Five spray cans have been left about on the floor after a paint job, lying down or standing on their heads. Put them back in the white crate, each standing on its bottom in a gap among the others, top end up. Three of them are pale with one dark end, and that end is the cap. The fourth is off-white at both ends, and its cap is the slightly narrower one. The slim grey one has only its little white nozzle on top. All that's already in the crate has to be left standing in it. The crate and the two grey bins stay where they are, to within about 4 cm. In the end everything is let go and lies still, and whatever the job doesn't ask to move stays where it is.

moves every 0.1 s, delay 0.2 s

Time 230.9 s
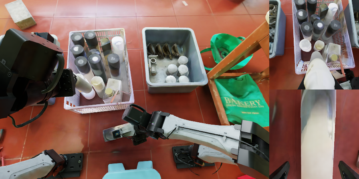C567 R501675269464593497470491595088 L456596299502584555600494504034

R488507503500502505500 L509541511491502503490
R489503503500502505460 L508543510491502502490
R491500502500502504460 L508545510491502502490
R492499502500501503460 L507543508492501502490
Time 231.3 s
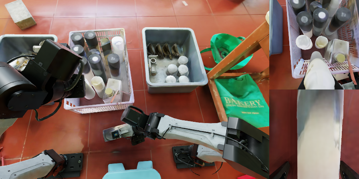C567 R499679269462593497470491595069 L458609301500588548600498504034

R494499500499501502460 L507543507493501502490
R495499500499501502460 L506545506494501501490
R495499500499501502460 L505540505494501501490
R495499500499501502460 L504541503495501500490
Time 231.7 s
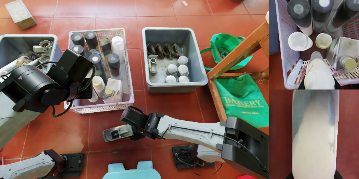C567 R499679270461592498471490595046 L459622303497590543600502504034

R495499500 L503540503497501499490
R493484501499501503490 L502539501497501499490
R491469502500501505490 L502531500
R490462502500501505490 L503519502
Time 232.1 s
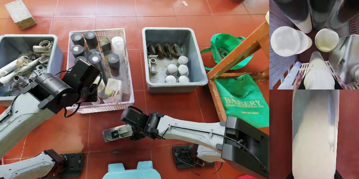C567 R499679270461592498471490595046 L459636303495592539600503504034

R488449502499501510490 L503512502
R485438503499500514490 L501510500
R485432502498500517490 L500510498
R485440501497500516490 L499509496
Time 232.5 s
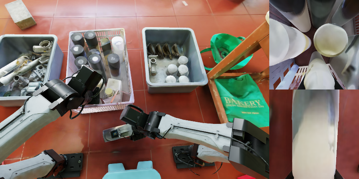C567 R499672269461592497471491595045 L460641305497591541600502504034

R488441502496500518490 L498507496497501500490
R489441501495499519490 L498504496497501500490
R489434502494499522490 L498503495497501500490
R486440501496498521490 L498503494496501501490
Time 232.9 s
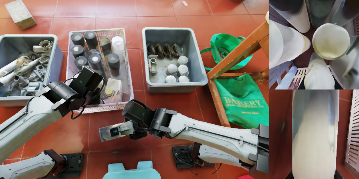C567 R498660269452588494473492596045 L461642305497591542600501504034

R486437501496497523490 L498503494496501501514
R489436499494496524490 L498503494496501501514
R491433500494496525490 L498503494496501501513
R491425500494496528490 L497504493495501501500
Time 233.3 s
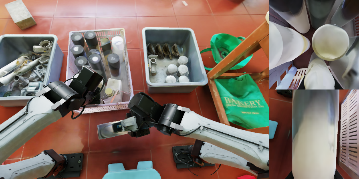C567 R497649270441580489474495597045 L461642306498590543600501504046

R492421497494495529490 L496505492495501502500
R493426496494494527490 L496505492495501502500
R496425495493494528490 L496505492495501502500
R498424494492493529490 L496505492495501502500
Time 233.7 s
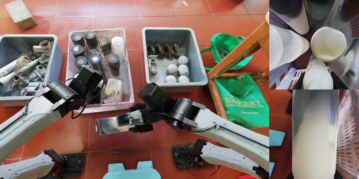C567 R496635271428567484476497597045 L461642306498590543600500504047

R499429494494494527490 L496505492495501502500
R498420498493493530490 L497490488495501502500
R498412502492492532490 L498475486496501501500
R497423503495493528490 L500475490
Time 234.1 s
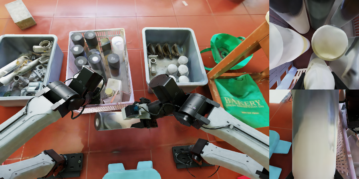C567 R497624271419553477475504597045 L460642304497591541600502503047

R493424511495493527490 L492465495498502497500
R489428519493493526490 L482460497497503495500
R488433523494493523490 L481454498498507493500
R491439524496495520490 L483453496500511491500
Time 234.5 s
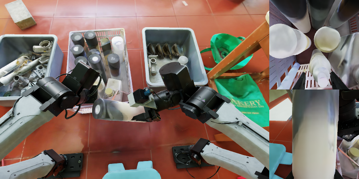C567 R496608277410534472474510596045 L458631304499591541600500503047

R494445515499494518490 L490459491500515491500
R498453506502494515490 L496461488501518491540
R500460499504494513490 L501461486502520491540
R502466497505495510490 L504467486503519492528
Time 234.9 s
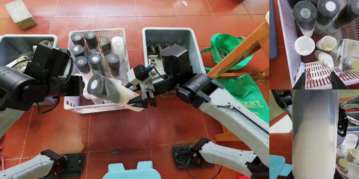C567 R493601285407523470473515595045 L451617305509589544600491497056

R502469496506496509490 L507465484504519491508
R502471497506496509490 L509464483505520490504
R502473497506497509490 L509469486505517491500
R502473498506497508490 L511467485507518490500
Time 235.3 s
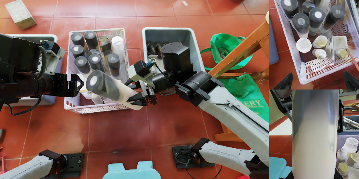C567 R492598285407520468471516594045 L450604301524585547597484479093

R502474498506497508490 L513466482507520489500
R503475497506497508490 L513471486506517491500
R503474497506497508490 L515467484508518490500
R503475497506497508490 L518465481509520489500
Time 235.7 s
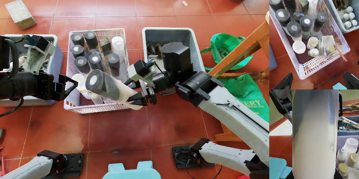C567 R492598285407520468471516594045 L450593297538578549591479465093

R503475497506497508490 L515471485507516490500
R503475497507497508490 L517468483508517490500
R503475497507497508490 L519466481509519489500
R503475497507497508490 L516471485507516490500
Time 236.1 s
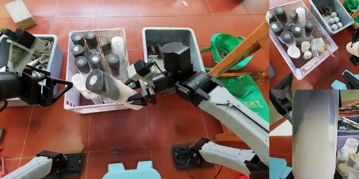C567 R492598285407520468471516594045 L452585293549572550585476452093

R503475497506497508490 L519470484508517489500
R503475497506497508490 L521469482508519489500
R503476498506497507490 L519474486507516490500
R503477498506498507490 L521470485508518489500
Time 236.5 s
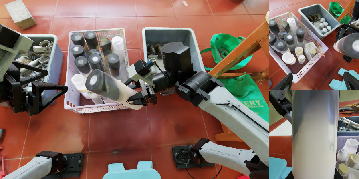C567 R492597285407519468470515594045 L456575287562562549574475437093

R502478498506498506490 L523469483508519489500
R502481498505498506490 L520473487507516490500
R502481498505498506490 L527478488506516491500
R502481498505498505490 L532485489504517491500
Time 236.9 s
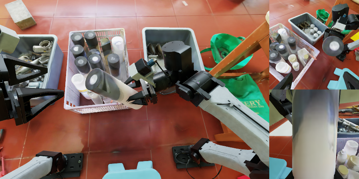C567 R492596285407518467470514594045 L460565282573551545563477425093

R502481498505498505490 L529487493503514492500
R503482498505498505490 L525494502502508493500
R503483498504498505490 L523499508501504495500
R503484498504498505490 L522502511500502496500
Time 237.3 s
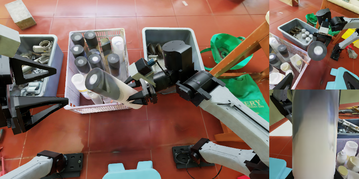C567 R492595285407517467469513594045 L466563279580547537552477417093

R503484498504498505490 L517500514501500497500
R502485498504499505490 L514500514501499497500
R502485498504499504490 L512500512501499497500
R502485498504499504490 L512500510
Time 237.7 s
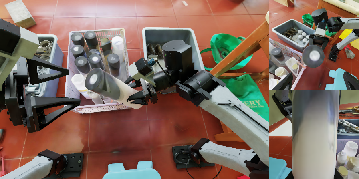C567 R492595285407517467469514594045 L471565280582546535549476416093

R502485498504499504490 L512499510
R502485498504499504490 L513499509
R502485498504499504490 L512500509
R503485498504499504490 L510499508
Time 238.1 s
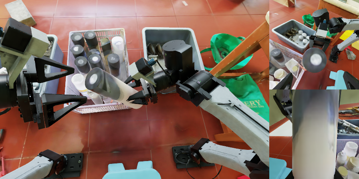C567 R492595285407517467469513594045 L474566282582546535549476416093

R503485498504499504490 L507498507
R502486498504499504490 L506496505
R502486498504499504490 L506497504
R502486498504499504490 L506498503
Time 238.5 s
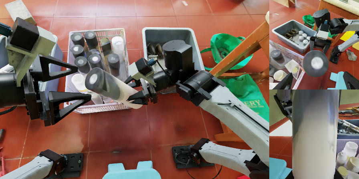C567 R492595285407517467469513594045 L475567283582545536550476417093

R502485498504499504490 L506498503
R502486498504499504490 L505498503
R502487498504499504490 L505498503
R503488498504499504490 L506498503
R503488498503499504490 L506498503
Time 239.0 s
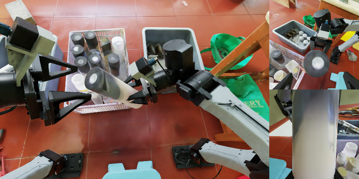C567 R492594285407517467469513594045 L475567283581545536550476417093

R503489498503499503490 L505498503
R502489498503499503490 L505498503
R502490498503499503490 L506498503
R502490498503499503490 L506498503
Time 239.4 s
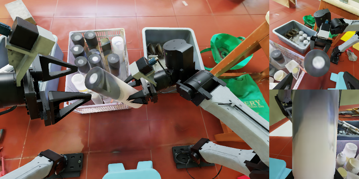C567 R492594285407516467469512594045 L475567283581545536550476417093

R502490498503499503490 L506498503
R502490498503499503490 L506498503
R502490498503499503490 L505498503
R502490498503499503490 L505498503
R502490498503499503490 L504499502
R502492498503500502490 L503500502
R502494498 L503500502
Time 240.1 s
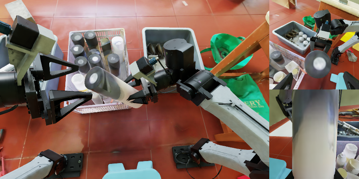C567 R492593285407515466468511594045 L475566283582544536550476417093

R502496498 L503500502
R501496499 L502500501
R501497499 L502500501
R501497499 L502500501
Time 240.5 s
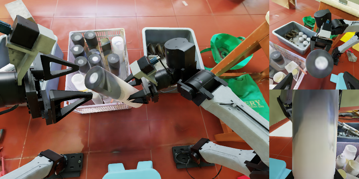C567 R493592285407515466468510594045 L476566283582544536550476416093

R501497499 L502500501
R501498499 L502500501
R501498499 L502500501
R501498499 L502500501
R501498499 L502501501
R501498499 L502501501
R501498499 L502501501
R501498499
hold
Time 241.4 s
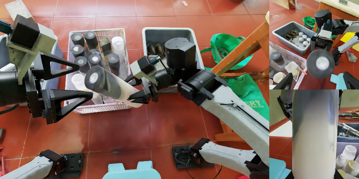C567 R493592285407515466467509594045 L476566284582544536550476417093

hold
hold
hold
hold
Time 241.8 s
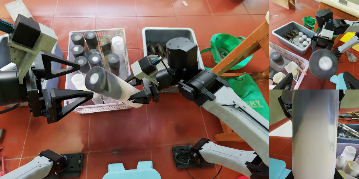C567 R493591284407515467467508594045 L476566284582544536549476416093

hold
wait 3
L509502502500500500486
L518504504500500501486
L522506507500499501492
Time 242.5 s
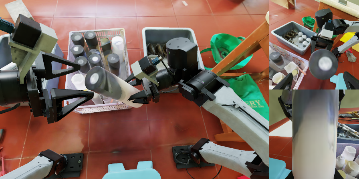C567 R493591284407515467467508594045 L477566283583544535548475416088

L520507512500496501500
L515507515501494501500
L513505515502494500500
L509503514502495500500
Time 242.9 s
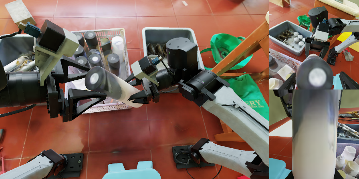C567 R493591284407515467468508594045 L485569283584545531545474415080

L507503513502495500500
L503501510502496500460
L501501508502496501460
L499500507502496501460
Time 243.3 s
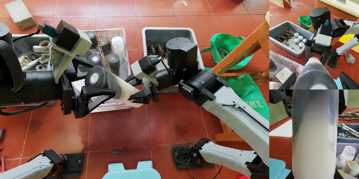C567 R493591284407515467468508594045 L488570285584544532546474415061

R499501502 L500499504501498500460
R499501502 L500499504501498500460
R499501502 L500499504501498500460
R499502502499501499540 L500494504503498499490
